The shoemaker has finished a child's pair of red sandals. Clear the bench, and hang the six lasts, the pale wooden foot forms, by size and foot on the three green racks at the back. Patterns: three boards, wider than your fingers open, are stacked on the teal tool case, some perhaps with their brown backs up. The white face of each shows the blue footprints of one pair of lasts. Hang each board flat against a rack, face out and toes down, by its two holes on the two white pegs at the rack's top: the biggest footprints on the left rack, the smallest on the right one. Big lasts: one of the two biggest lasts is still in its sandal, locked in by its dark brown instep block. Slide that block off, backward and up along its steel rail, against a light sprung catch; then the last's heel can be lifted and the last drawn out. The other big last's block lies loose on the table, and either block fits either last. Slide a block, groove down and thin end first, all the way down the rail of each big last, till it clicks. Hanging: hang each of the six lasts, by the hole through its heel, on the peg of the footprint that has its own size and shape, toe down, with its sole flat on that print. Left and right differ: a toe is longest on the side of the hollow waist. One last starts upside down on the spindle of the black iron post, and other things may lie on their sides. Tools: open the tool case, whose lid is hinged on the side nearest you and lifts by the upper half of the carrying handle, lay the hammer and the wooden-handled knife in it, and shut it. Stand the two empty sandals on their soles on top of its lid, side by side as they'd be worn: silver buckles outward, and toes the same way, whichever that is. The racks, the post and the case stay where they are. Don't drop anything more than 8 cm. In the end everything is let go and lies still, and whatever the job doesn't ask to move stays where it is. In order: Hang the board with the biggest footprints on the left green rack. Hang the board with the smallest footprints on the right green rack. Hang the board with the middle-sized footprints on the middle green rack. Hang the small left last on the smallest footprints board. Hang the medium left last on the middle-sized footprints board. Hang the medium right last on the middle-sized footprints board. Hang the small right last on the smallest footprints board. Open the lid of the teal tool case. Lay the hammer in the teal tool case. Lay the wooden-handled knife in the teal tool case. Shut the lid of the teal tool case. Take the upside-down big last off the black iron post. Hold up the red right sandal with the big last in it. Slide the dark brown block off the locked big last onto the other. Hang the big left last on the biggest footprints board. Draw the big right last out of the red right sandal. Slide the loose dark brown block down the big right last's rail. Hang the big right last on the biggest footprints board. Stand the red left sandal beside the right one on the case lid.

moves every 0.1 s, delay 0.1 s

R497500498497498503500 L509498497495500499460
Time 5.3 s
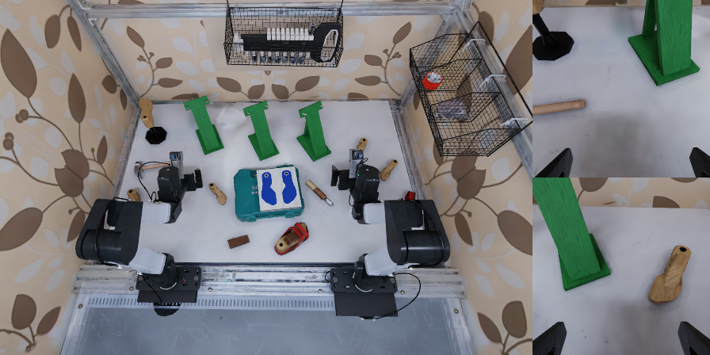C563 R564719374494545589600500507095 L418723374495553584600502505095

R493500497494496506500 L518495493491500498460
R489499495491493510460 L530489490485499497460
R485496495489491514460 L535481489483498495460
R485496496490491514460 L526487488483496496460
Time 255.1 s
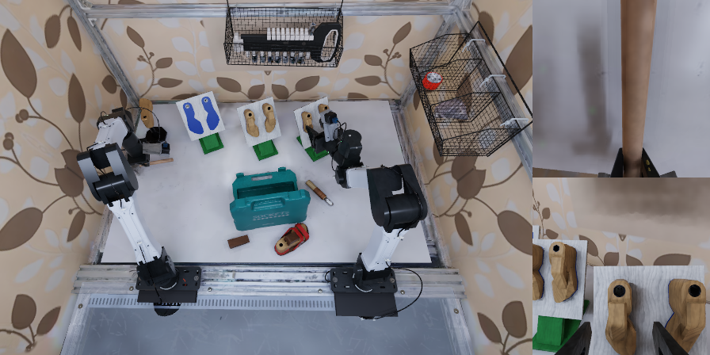C563 R534695403453512587588500548052 L379728384499600501518501402013

L535476484501501496490
L536478482500500495490
L537477483502499496490
L539475483503499496490
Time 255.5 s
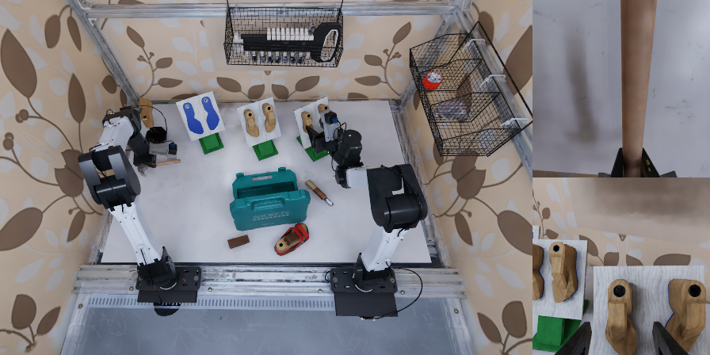C563 R534695403453512587588500548052 L390725378502600497517497402013

L542474484503499496490
L543474486504499496490
L542478485503499496490
L543481483503498496490
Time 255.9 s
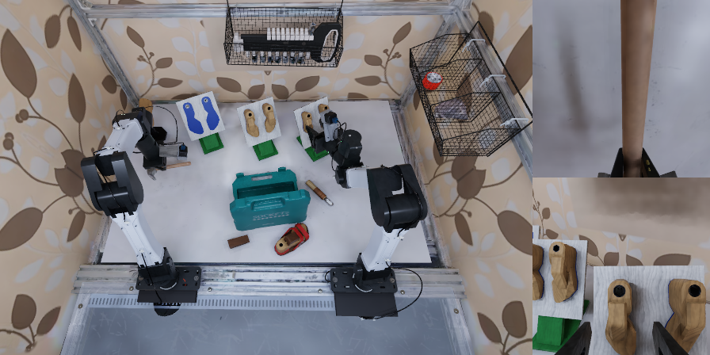C563 R534695403453512587588500548052 L402720372504600497516496401013

L544482484503498496490
L543483485503498496490
L544484486504498496490
L544485485504498496490
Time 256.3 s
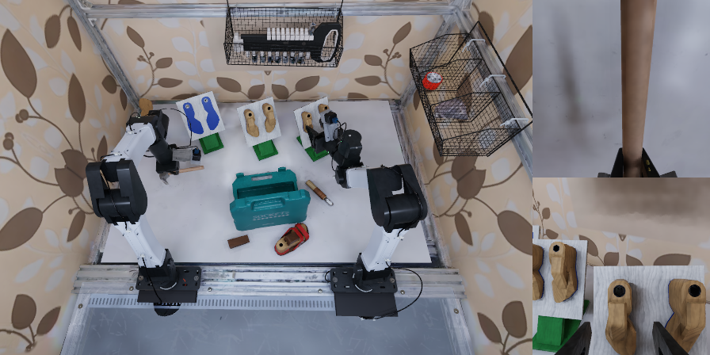C563 R534695403453512587588500548052 L416718366505600496515495401013

L544485485504497496490
L533486492505497497490
L533487494505497497490
L535489492504497497490
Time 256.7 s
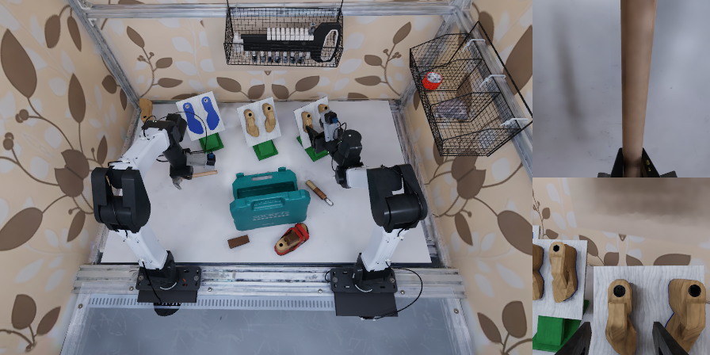C563 R534695403453512587588500548052 L427716361506600496515495401013

L541490489504498497490
L534490492505498497490
L534490493505498497490
L536492493505497497490
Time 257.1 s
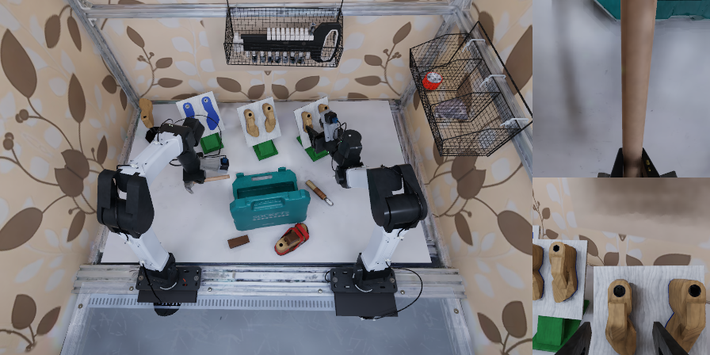C563 R534695403453512587588500548052 L438716357505600495514494401013

L541493491505498497490
L533493493505498497490
L533493494506497498490
L534494494506497498490
